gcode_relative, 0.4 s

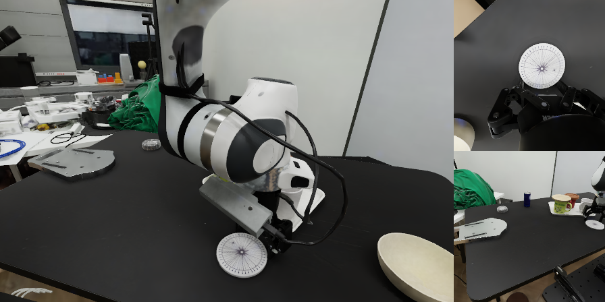R 388 -260 1, 0 0 -100, 59 81 1, 88. Camera 33 -261 392, 89 17 -43, 20 -98 3

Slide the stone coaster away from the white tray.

G91 G1 X-26.1 Y39.4 Z-0.5 A0.0 B0.0 C0.0 S87.8
